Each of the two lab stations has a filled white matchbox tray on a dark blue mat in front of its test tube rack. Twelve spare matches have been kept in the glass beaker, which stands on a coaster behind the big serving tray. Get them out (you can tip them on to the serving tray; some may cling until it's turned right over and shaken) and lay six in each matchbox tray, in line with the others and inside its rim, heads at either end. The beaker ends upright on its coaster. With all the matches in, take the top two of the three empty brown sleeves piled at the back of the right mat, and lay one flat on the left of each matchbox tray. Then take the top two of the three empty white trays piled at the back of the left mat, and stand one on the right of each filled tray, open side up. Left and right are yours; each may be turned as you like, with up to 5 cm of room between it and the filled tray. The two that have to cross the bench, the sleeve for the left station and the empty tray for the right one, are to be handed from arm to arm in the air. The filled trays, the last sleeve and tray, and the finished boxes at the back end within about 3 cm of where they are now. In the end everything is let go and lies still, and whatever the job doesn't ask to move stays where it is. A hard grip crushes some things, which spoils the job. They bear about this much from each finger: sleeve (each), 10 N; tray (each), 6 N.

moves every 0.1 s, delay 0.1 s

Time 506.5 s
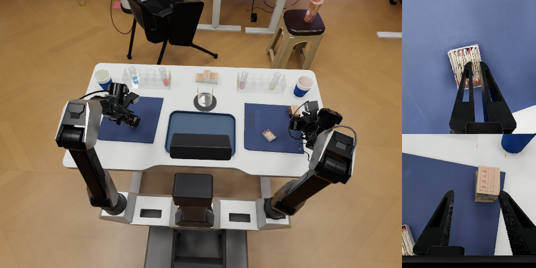C562 R603705385495544589600496507051 L426721384519592535588499453008

R508502504509506505500 L505486497495493502500
R505502502505504503500 L507489495493492503500
R501502500 L508490495494493503500
L506492496495494503500
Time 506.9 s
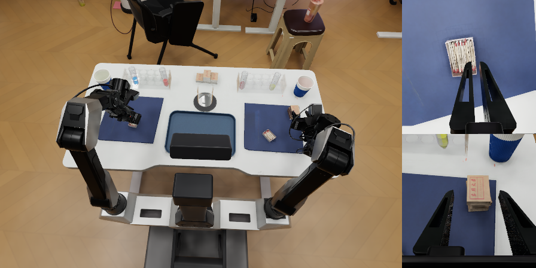C562 R605705386498537593600499502051 L428716382513595529593498463008

L505494497495495503500
L503497499497497502500
L504497499497498501500
L504496497496496502500
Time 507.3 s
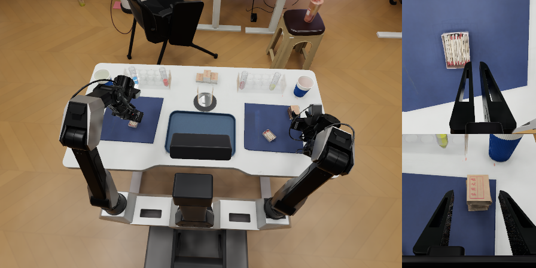C562 R606705386499537593600500501051 L429714380510596525595499469008

L504495497496495502500
L504496498497497502500
L502498499
hold
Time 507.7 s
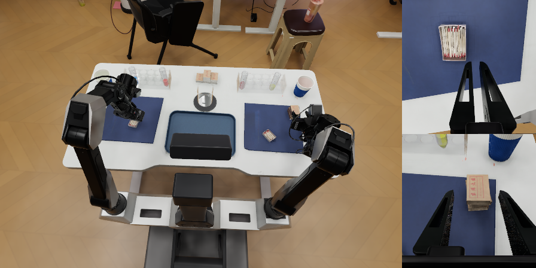C562 R606705386499537593600500501051 L430713379507598521596499473008

hold
hold
L496507506496499502500
L493512511492499502500
L494512511494500501500
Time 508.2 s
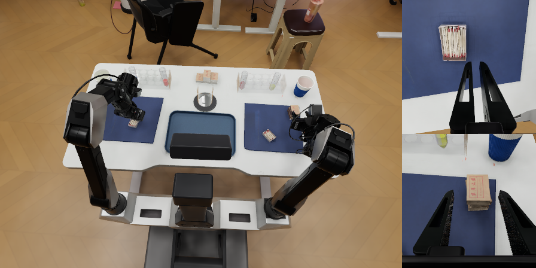C562 R606705386499537593600500501051 L430714381505599516596500474008

L493511509495499501500
L494508507496500501500
L494509508496500501500
L495509506496499501500
